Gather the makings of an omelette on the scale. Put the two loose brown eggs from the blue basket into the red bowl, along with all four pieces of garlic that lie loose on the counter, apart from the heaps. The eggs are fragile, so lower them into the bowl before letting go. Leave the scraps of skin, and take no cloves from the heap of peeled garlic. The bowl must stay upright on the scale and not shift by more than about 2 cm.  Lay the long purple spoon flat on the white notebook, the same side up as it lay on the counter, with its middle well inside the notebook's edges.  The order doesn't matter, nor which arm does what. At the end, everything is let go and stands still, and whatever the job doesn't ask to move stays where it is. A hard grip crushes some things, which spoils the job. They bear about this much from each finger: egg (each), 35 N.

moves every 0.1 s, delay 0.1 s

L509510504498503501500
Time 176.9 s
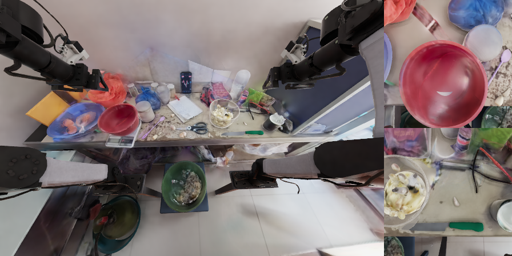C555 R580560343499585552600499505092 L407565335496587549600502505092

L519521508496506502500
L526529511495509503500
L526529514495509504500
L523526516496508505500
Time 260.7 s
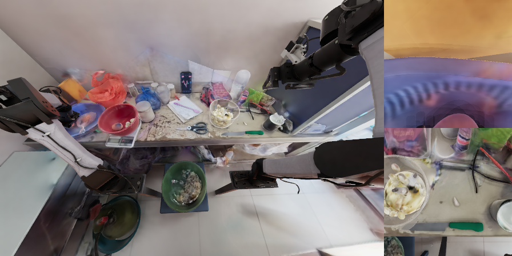C555 R580560344499585552600499505092 L312636344437578503509504599041

L507420506506507504500
L504424507507506506500
L511418508506509506500
L524422506505512504500
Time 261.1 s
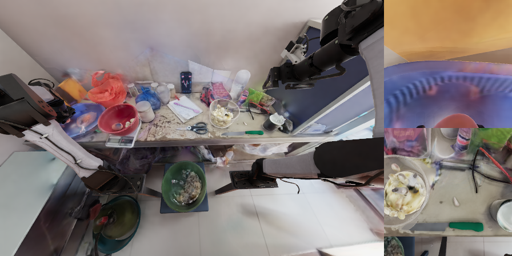C555 R580560344499585552600499505092 L315625344439579507515502599041

L539422504503517501500
L533435505503514502500
L534445504503513503500
L535458502502512502500
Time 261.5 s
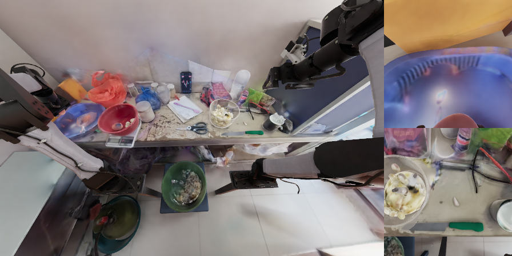C555 R580560344499585552600499505092 L324609345442580516528501596041

L541462500501514501500
L534466499502511501500
L535467498503512501500
L537471497502512501500
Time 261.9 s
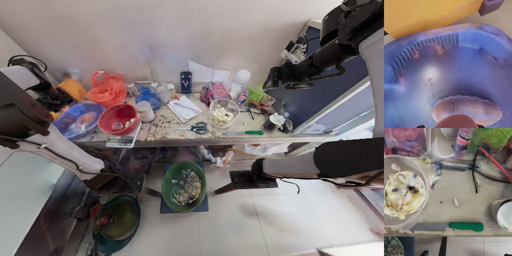C555 R580560344499585552600499505092 L334603346447582522540501592041

L546474497501514500500
L537475499502512502500
L537476498503512502500
L538479496502513501500
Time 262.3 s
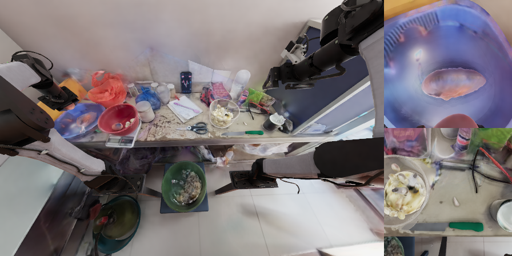C555 R580560344499585552600499505092 L346599346453584526551502586041

L545481496502515501500
L536480498503512501500
L537483498503512501500
L538486498502512501500
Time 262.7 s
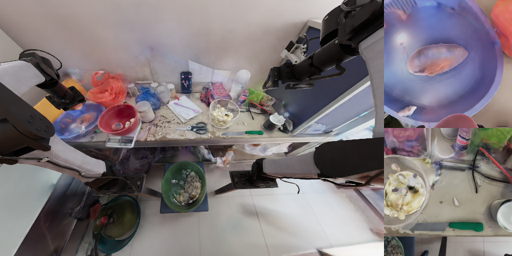C555 R580560344499585552600499505092 L358598345459586531562502578041

L546489497501514501500
L536487497502512501500
L535489497503511501500
L536492497503511501500
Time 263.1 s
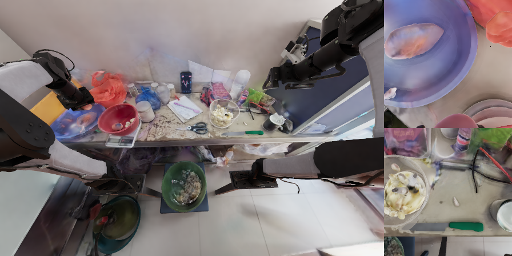C555 R580560344499585552600499505092 L371598346465588534573503568041

L544496497502513501500
L535493498503511501500
L532496499503510501500
L532501499503510501500
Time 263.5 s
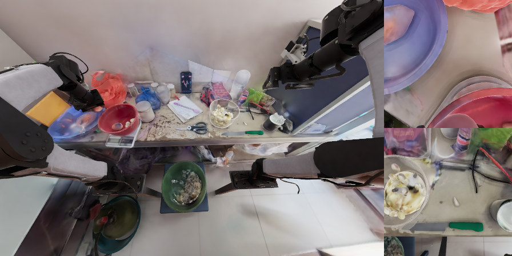C555 R580560344499585552600499505092 L382600345471589535581503559041

L538506500503511501500
L537511504504512501500
L530514508506511502500
L521511512508508502500
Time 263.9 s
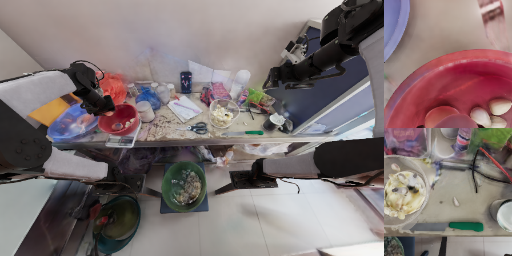C555 R580560344499585552600499505092 L394608344478592532588505548041

L513514516509508502500
L507514520510507502500
L504518520509507502500
L504516519508506502500
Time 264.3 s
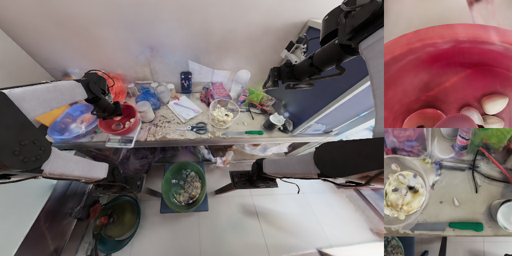C555 R580560344499585552600499505092 L399616344481592533591505541041

L503513518508505501500
L501508517509503501500
L500506516508502502500
L499504514508501502500
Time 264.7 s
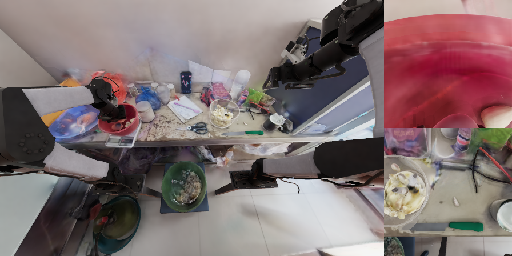C555 R580560344499585552600499505092 L400623346482592534593504537041

L499503513508501502500
L499503511507501502500
L499503511507501501500
L499504511506500501500
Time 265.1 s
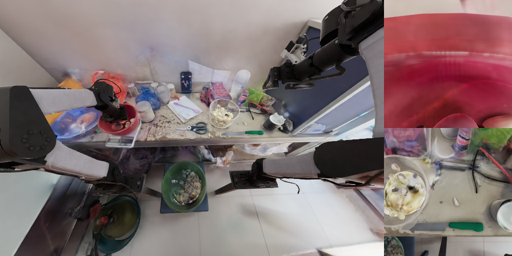C555 R580560344499585552600499505092 L400626347482592535593504536041

L499502509506500501500
L499500508506500501500
L500498507506500501500
L500497506506500501500
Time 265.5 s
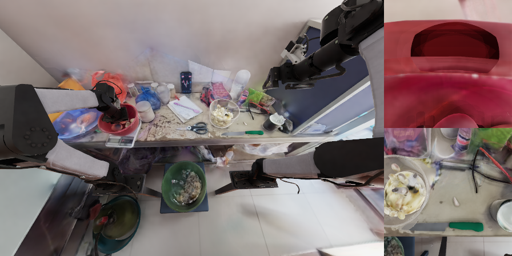C555 R580560344499585552600499505092 L400627348482592536593504536041

L500496506505500501500
L500496506505500501500
L500495505505500501500
L500495505504500501500
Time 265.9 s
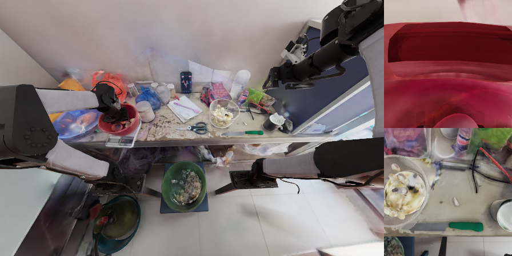C555 R580560344499585552600499505092 L400628349482591537593504536041

L500494504503500501500
L500494503
L499494502
L499494502
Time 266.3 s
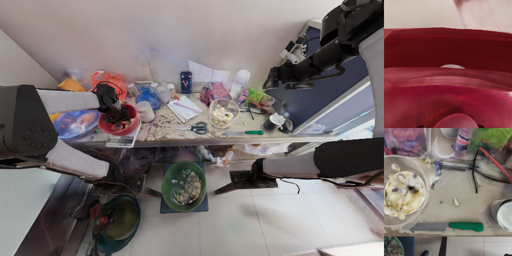C555 R580560344499585552600499505092 L400628349482590538593504536041

L499495501
L499497501
hold
hold
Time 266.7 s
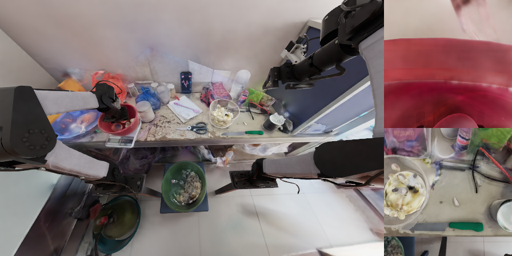C555 R580560344499585552600499505092 L400627349482590540593503536041

hold
L500500500500500500514
L500500500500500500513
L500500500500500500508
hold
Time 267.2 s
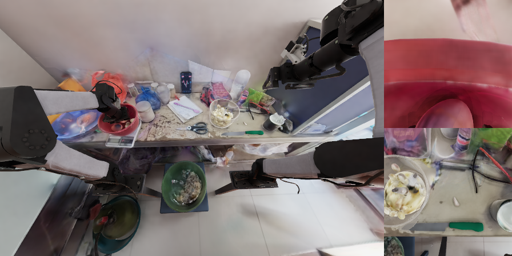C555 R580560344499585552600499505092 L400627349482590540593503536053

hold
hold
L501486497
L502471494
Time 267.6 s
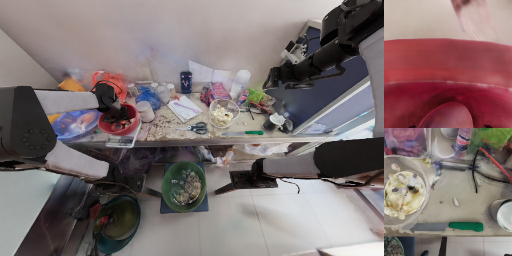C555 R580560344499585552600499505092 L400627349482590540593503536053

L507455482
L511446471
L515449457496500499500
L516456449493499498500
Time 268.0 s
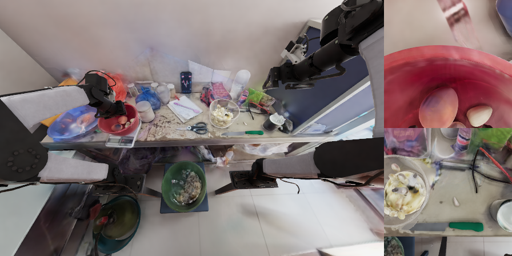C555 R580560344499585552600499505092 L402611347481586547594502534053

L514467450491498498500
L512473454490497498500
L507487466490497499500
L502498476490497500500
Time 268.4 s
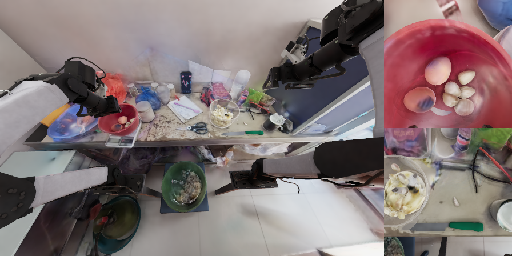C555 R580560344499585552600499505092 L408596336483586548594500533053

L499505484491497500500
L498505489493497500500
L497504492494497501500
L497503494495497501500
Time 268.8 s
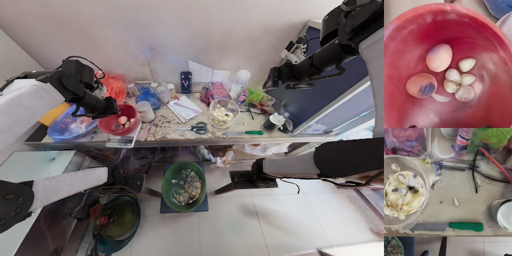C555 R580560344499585552600499505092 L408596333483588544594501534053

L497502495496498501500
L498503497497499500500
L499503499
L499502500
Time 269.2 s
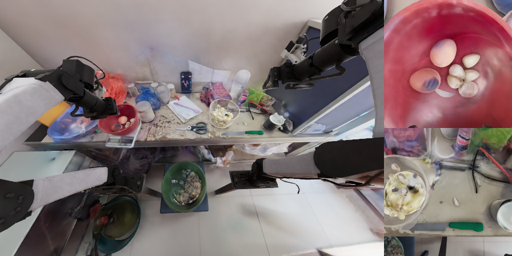C555 R580560344499585552600499505092 L408597332482589541594503535053

hold
hold
hold
hold
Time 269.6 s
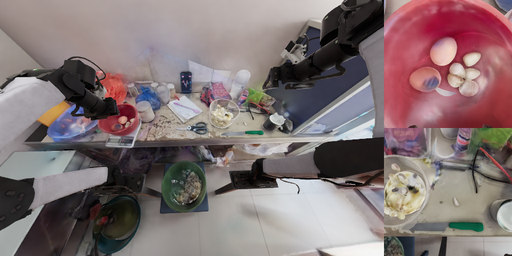C555 R580560344499585552600499505092 L408597332482590540594503535053

hold
hold
hold
hold
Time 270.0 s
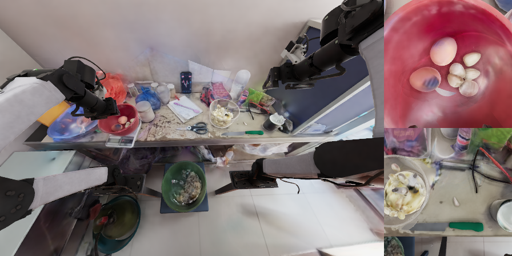C555 R580560344499585552600499505092 L408597332482590540594503535053

hold
hold
hold
hold
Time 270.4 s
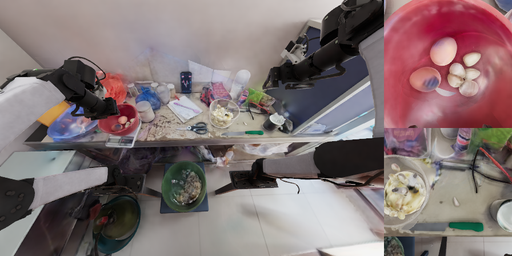C555 R580560344499585552600499505092 L408597332482590540594503535053

hold
hold
hold
hold
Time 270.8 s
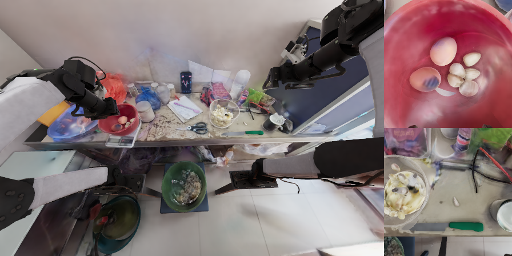C555 R580560344499585552600499505092 L408597332482590540594503535053

done
